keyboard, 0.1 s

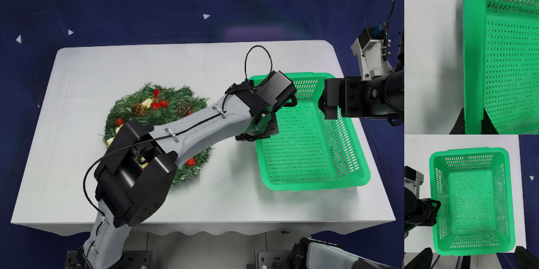R 274 441 283, -2 90 44, 100 2 1, 92. L 145 654 335, 24 93 28, 96 -27 6, 15. Camera 747, 0 90 44, 100 0 0

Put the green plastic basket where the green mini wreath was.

L> a2 r24 s1 x15
